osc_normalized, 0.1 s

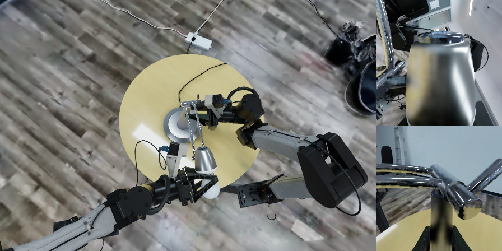R 306 -71 184, 24 97 -2, 97 -24 2, 27. L 93 -84 259, 9 -99 8, -30 5 95, 42. Camera 97 21 775, 26 -13 -96, -18 -98 8

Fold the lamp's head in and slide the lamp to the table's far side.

[0.000, 0.000, 0.000, 0.000, 0.000, 0.000, 1.00, 0.000, 0.003, -0.007, -0.006, -0.022, -0.001, 1.00]
